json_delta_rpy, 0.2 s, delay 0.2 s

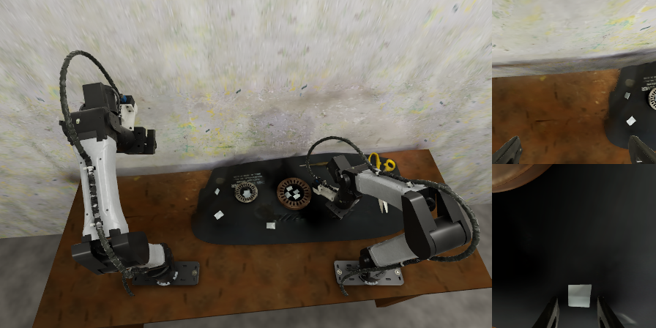R 197 -244 16, 0 0 -100, 68 -74 0, 37. L 270 358 310, 47 2 -88, 1 -100 -1, 93. Camera -200 49 929, 55 1 -84, 0 -100 -2

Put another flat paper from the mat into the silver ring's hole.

{"right": {"rotation": {"roll": -0.2, "pitch": 0.0, "yaw": 0.3}, "grip": 0.30}}
